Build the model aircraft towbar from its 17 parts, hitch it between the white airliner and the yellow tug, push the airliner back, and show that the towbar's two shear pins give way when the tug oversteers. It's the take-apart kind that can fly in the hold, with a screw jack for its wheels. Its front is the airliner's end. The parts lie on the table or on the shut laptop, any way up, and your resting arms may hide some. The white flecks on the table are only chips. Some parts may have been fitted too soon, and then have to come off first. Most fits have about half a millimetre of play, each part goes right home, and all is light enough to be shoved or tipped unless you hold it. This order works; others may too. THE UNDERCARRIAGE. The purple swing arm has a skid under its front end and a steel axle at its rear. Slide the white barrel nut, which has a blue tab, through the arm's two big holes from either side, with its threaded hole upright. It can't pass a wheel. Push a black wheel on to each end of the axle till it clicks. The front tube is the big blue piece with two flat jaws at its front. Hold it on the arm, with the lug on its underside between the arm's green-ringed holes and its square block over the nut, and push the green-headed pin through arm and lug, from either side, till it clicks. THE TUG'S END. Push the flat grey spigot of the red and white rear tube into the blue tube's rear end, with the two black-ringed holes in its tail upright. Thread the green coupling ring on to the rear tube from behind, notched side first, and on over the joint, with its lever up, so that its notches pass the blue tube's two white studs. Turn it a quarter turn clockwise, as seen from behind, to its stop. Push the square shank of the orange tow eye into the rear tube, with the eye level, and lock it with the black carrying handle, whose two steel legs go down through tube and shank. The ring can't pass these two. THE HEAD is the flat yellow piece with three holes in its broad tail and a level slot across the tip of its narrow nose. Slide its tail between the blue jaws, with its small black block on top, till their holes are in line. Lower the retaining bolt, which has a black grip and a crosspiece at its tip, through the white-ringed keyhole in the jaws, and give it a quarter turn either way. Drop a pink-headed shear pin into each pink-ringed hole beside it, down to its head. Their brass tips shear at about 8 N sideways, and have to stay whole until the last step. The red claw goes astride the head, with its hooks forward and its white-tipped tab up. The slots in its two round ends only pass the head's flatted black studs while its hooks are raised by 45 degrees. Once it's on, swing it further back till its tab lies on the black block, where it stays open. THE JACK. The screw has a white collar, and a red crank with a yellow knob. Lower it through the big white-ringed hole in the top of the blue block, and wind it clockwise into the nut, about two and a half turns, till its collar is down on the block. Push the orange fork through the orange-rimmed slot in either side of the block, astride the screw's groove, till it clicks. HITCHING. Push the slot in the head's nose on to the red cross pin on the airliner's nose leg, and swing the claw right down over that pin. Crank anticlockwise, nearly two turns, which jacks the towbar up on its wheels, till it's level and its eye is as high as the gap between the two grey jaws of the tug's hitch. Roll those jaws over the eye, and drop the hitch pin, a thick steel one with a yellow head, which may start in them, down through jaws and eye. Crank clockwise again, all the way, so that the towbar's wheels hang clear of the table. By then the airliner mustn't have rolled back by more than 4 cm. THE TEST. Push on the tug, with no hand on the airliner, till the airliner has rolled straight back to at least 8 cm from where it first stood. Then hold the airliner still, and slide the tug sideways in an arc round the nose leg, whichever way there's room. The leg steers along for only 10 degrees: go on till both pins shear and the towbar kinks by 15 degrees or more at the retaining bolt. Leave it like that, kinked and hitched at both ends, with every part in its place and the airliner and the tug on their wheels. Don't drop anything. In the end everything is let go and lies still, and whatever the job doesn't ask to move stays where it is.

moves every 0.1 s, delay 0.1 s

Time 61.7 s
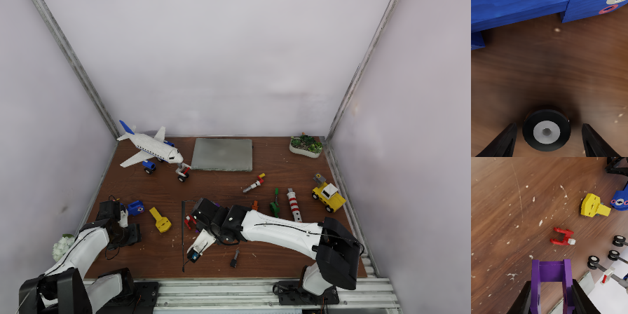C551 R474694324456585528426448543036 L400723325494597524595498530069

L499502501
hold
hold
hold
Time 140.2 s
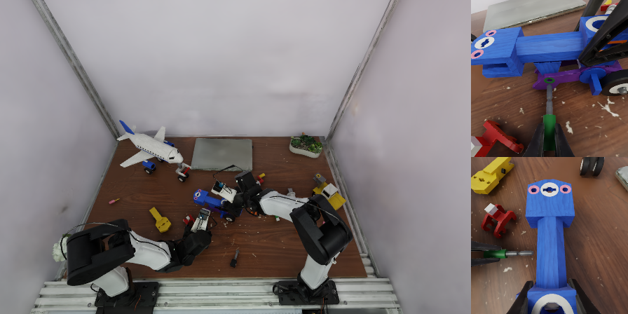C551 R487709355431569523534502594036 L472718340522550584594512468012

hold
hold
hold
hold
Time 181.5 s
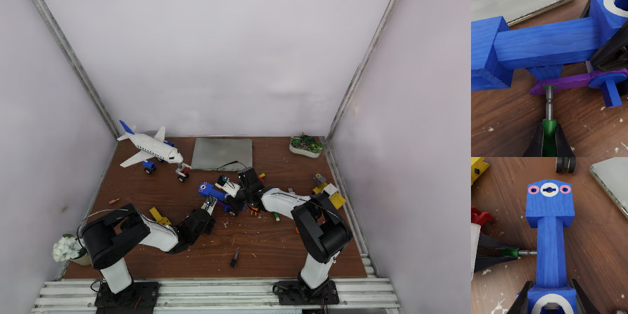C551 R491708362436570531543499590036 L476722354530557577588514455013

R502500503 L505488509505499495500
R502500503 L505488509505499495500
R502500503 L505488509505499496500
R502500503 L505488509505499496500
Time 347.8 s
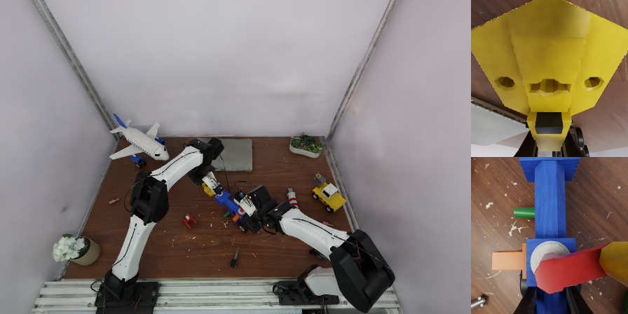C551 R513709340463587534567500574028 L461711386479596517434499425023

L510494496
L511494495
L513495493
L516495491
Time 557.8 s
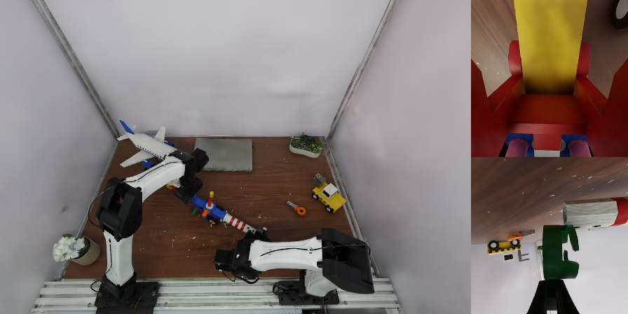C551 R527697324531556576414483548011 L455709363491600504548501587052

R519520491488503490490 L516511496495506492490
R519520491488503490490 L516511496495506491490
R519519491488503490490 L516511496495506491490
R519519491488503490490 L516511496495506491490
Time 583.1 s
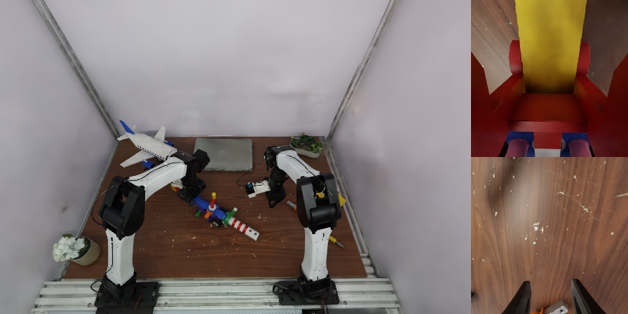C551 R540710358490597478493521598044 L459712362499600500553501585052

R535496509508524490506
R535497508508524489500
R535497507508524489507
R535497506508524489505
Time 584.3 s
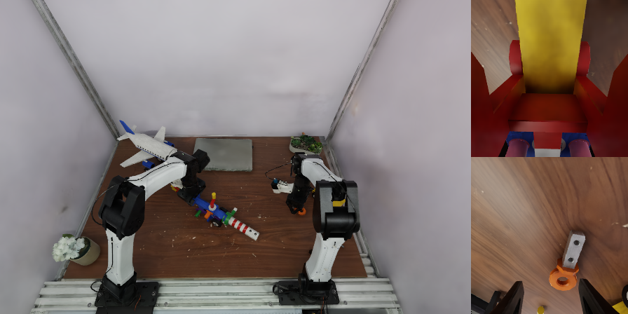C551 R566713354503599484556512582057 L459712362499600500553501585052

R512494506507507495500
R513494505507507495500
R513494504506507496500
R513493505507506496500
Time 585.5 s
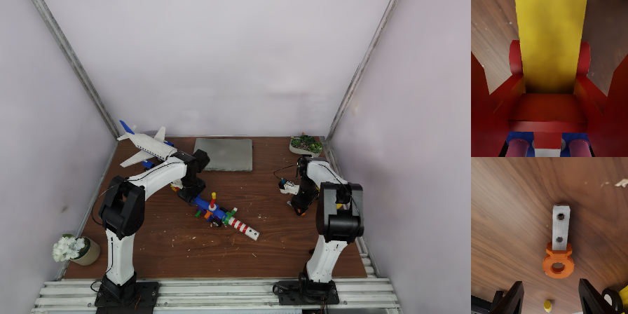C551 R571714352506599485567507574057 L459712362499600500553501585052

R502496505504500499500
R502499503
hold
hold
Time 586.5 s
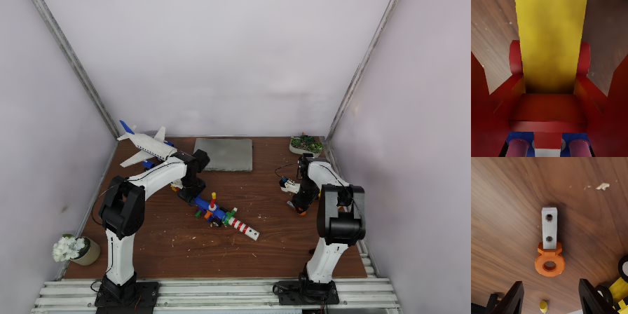C551 R572714353508599490567502574057 L459712362499600500553501585052

R500514506504500497500
R500513506503500498500
R499513503
R498512503
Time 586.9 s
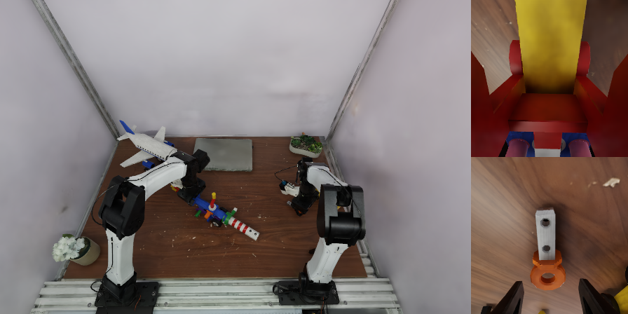C551 R572718354510599492568499574057 L459712362499600500553501585052

R498512500
R499511499499500499500
R499512497497500500500
R499510498
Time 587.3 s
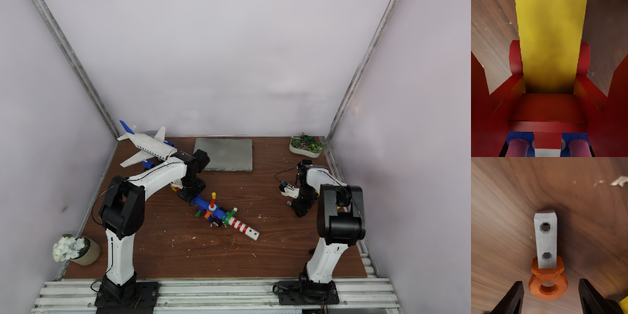C551 R573720353511599493568498573057 L459712362499600500553501585052

R499510498
R499509497497500500500
R498509497497499500500
R498509498497499500500
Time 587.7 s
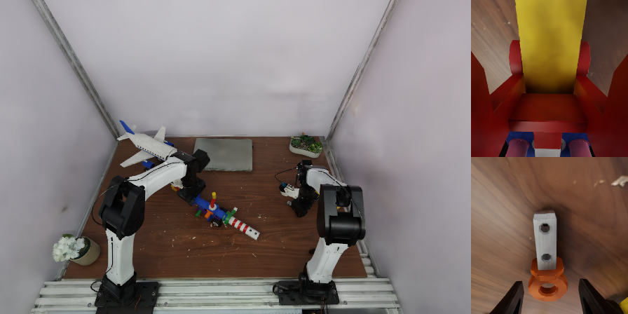C551 R573720353511599493568498573057 L459712362499600500553500585052

R499508498
R499507498
R499504499498500500465
R499502500499500500465
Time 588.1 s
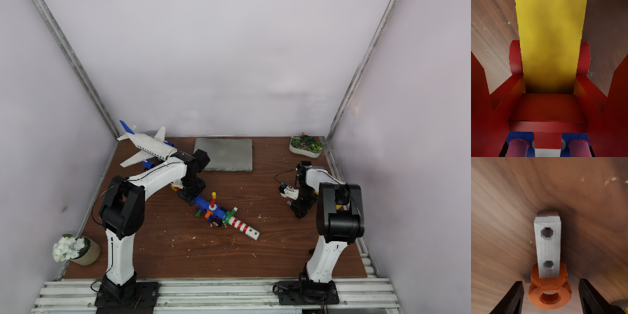C551 R573722353511599491568499573049 L459712362499600500553500585052

R499500500500500500481
R499500500500500500487
R499500500500500500487
R499500500500500500487
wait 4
R497486496498500500490
R495473492497500501490
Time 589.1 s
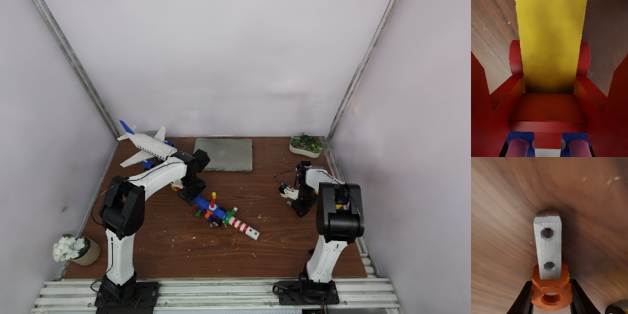C551 R573722353511599491568499574036 L459712362499600500553500585052

R482464484499499502490
R471457480503499502490
R465462473506498503490
R464473466505498504490
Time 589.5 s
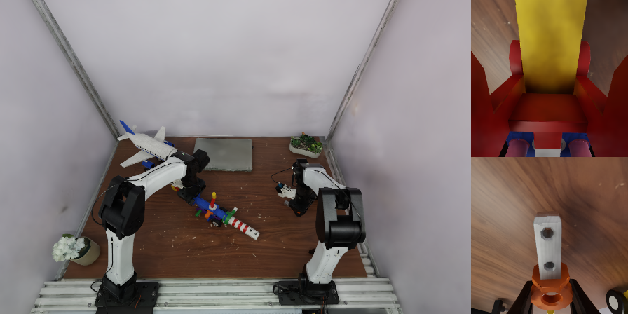C551 R567714349511599492565499576036 L459712362499600500553500585052

R470485464502500505490
R472490464501500505490
R473491464502500506490
R474491464503499506490
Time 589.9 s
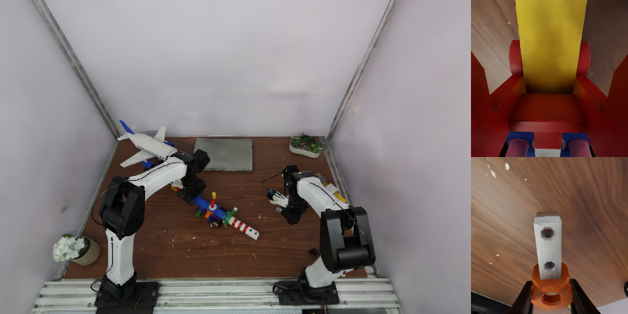C551 R556710337509599495562498579036 L459712362499600500553500585052

R477492462503499506490
R478495461503499506490
R480497460502499506490
R483500461502499506490
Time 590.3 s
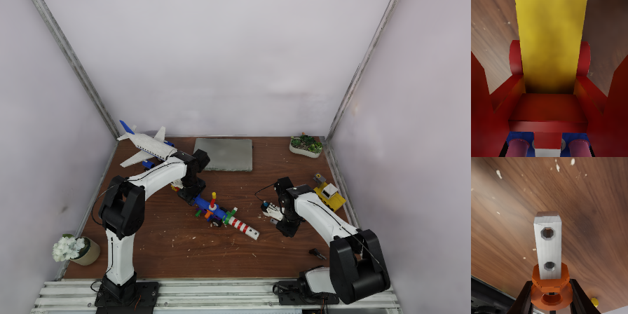C551 R550710326506600498558498581036 L459712362499600500553500585052

R487501466502500506490
R490502470501501506490
R491502476501501506490
R492501482501501505490
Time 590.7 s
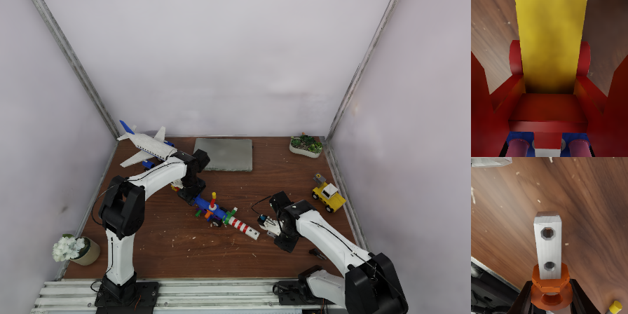C551 R547711315503600500556498583036 L459712362499600500553500585052

R490500488501500504490
R488499494500500504490
R487499496500500504490
R487500498500500503490
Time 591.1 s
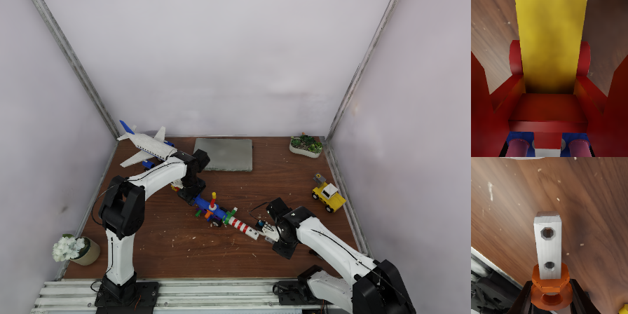C551 R544712311501600500554499584036 L459712362499600500553500585052

R487500499501500503490
R487500500501500503490
R488499501501500504490
R491499502501501504490
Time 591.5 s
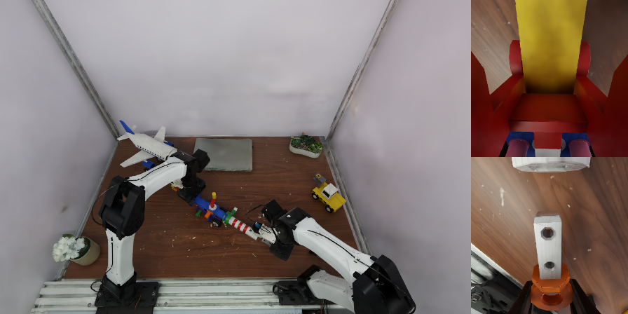C551 R542712310502600499553500585036 L459712362499600500553500585052

R493498502501501504490
R494497502501501504490
R495497502501500503490
R495497502501500503490
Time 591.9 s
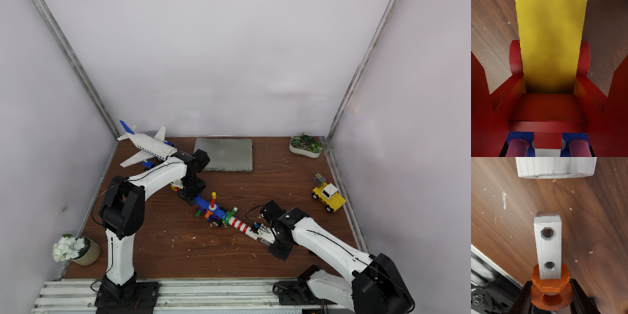C551 R541713310501600499553500585036 L459712362499600500553500585052

R495497502501500503490
R495497502501500503490
R496497502502500503490
R497497502
R498497502
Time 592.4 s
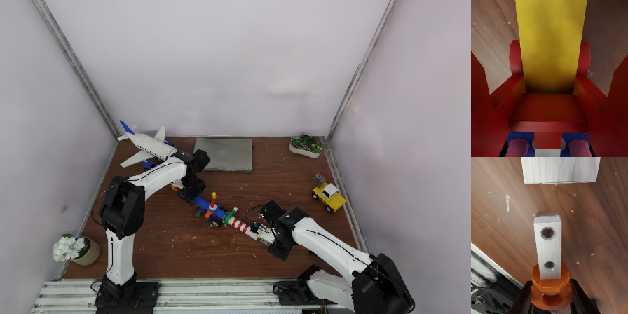C551 R541712311499600499553501585036 L459712362499600500553500585052

R499499501
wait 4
R500500502499502499490
R499500504498504499490
R498499504498503499490
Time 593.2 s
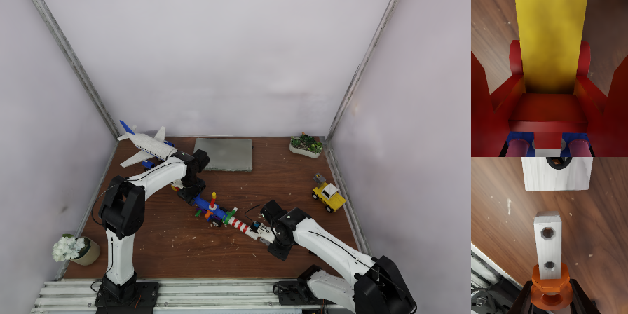C551 R540712311498600500554501584036 L459712362499600500553500585052

R496499505
R497499504
R498499502
R499499502
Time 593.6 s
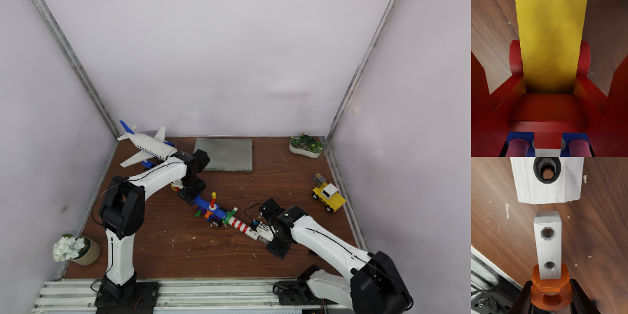C551 R539712312499600499555501583036 L459712362499600500553501585052

R499499501
R499499501
hold
hold
hold
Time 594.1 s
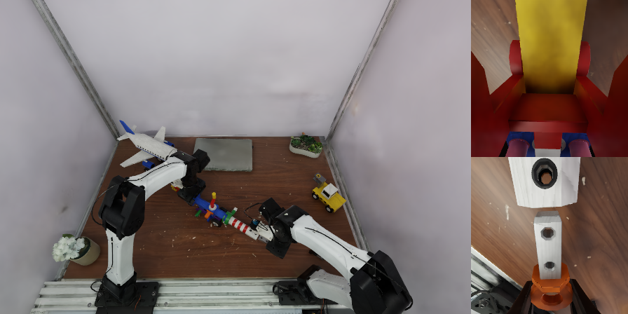C551 R539712312499600500555501583036 L459712362499600500553501585052

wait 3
R500501500
R500501501
R498501501
R497500502
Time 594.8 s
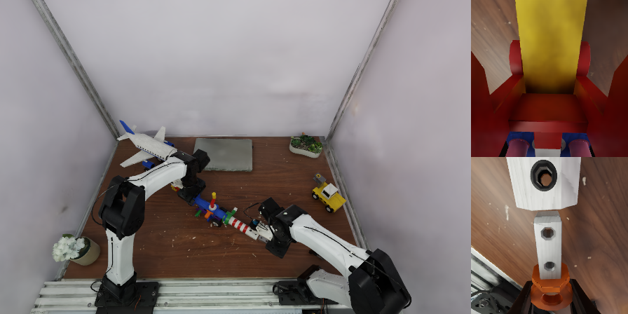C551 R539712312499600499556502583036 L459712362499600500553501585052

R495500503
R494500504
R493500505
R493500506
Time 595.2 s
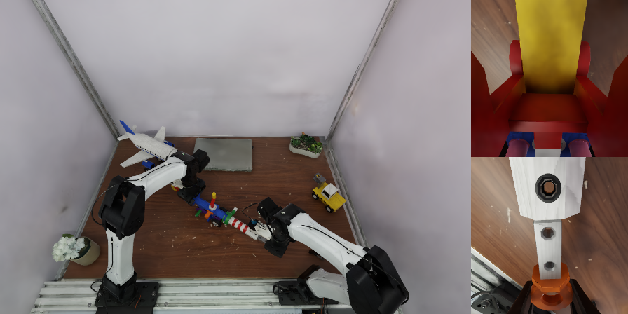C551 R538712313500600498555502583036 L459712362499600500553501585052

R492500507502500501505
R491500507
R492500506
R491500507
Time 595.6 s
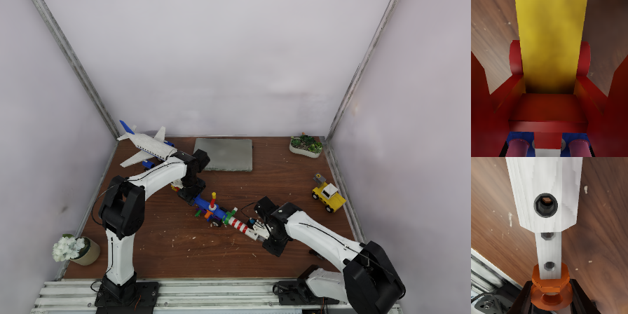C551 R537712313501600497556502583036 L459712362499600500553501585052

R490500509502499502500
R492500508
R491500508
R489501509502500502500
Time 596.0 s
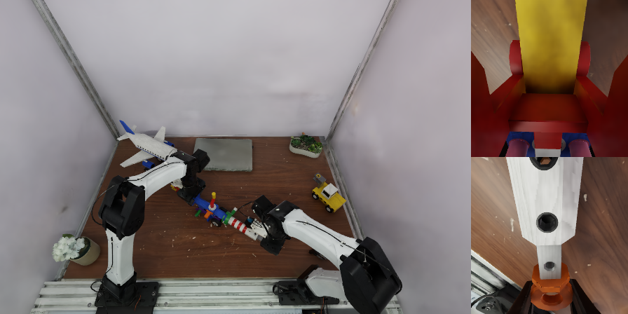C551 R535712314501600497555502583036 L459712362499600500553501585052

R489501509503500502500
R500500500500500500500
R500500500 L502500499
L502500499
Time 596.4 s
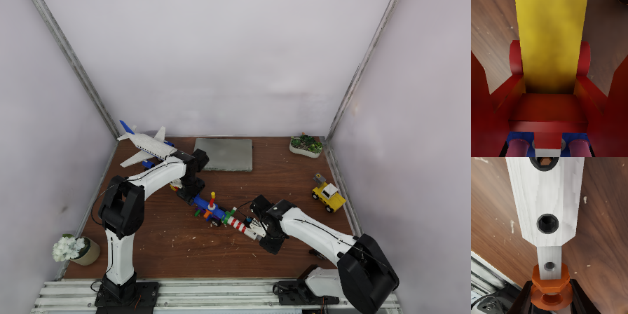C551 R535712314502600496555502583036 L458712363498600500553501585052

L502501499
R499502502503500503500 L502501499
R499504503505501505500 L502500499
R499504502504500505500 L502500499
R498504502503500504500
R496503502
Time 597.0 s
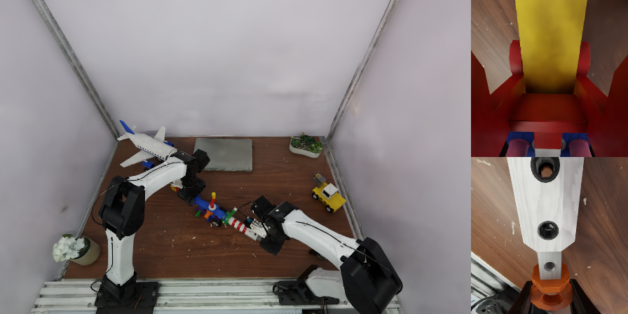C551 R534712314499600499555501583036 L459712362499600500553501585052

R497503502 L498500502
R496503503 L498500502
R495503504 L498500502
R493502505 L498500502
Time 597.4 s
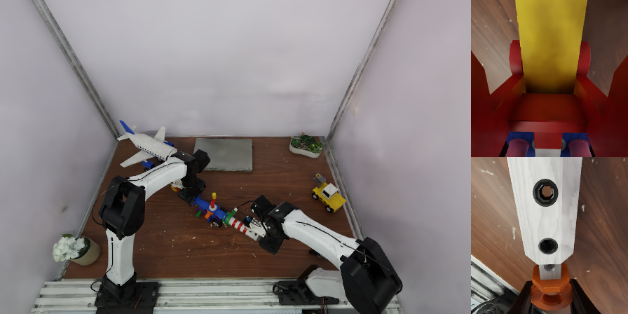C551 R533712315498600499555502583036 L459712362499600499553501585052

R492501506 L498500502
R492501506
R490501508
R488501509
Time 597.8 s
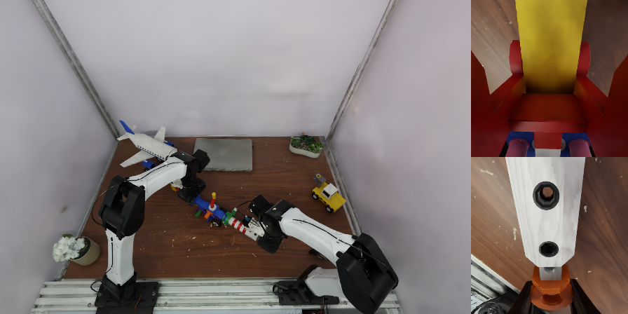C551 R533712315500600497556502583036 L459712362499600500553501585052

R489501509503500502500
R488500511503500502500
R487500512504500503500
R485500513504500503500
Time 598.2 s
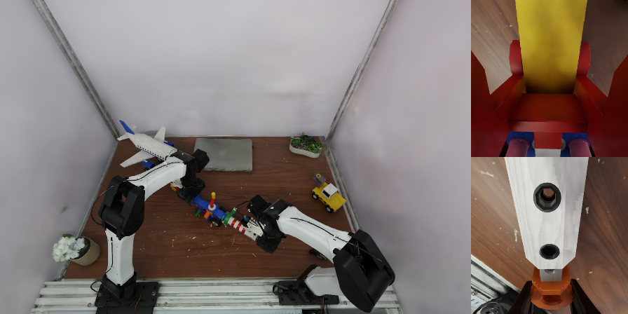C551 R532712315501600496556503583036 L459712362499600500553501585052

R484500514505500504500
R484499514505499504500
R484499514505499505500 L502500499
R484499514505499505500 L502501499
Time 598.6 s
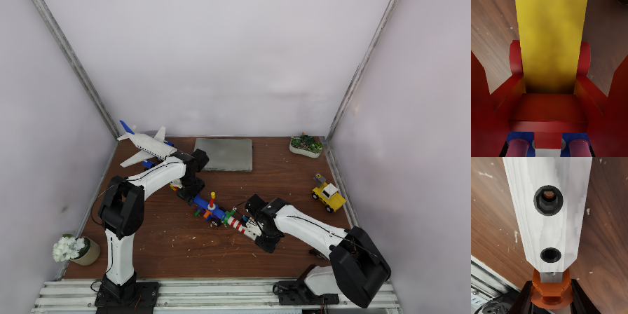C551 R532713315503600495556503583036 L458712363498600500553501585052

R484499514506499506500 L502500499
R484499514506499506500 L502500499
R484499514506499506500 L502501499
R484499514506499506500 L502500499
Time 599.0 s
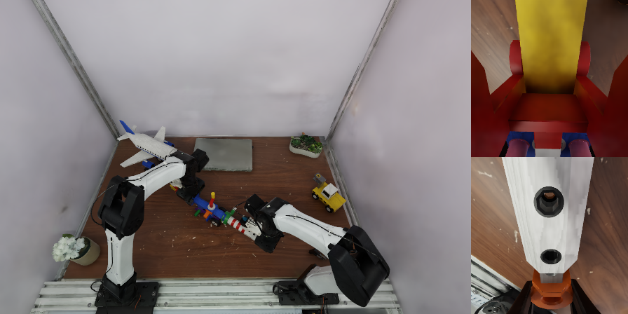C551 R532713315504600494556503583036 L458712363498600500553501585052

R485499514506499506500 L502500499
R485499514506499506500 L502501499
R485499514506499506500 L502501499
R486499513506499506500 L502500499
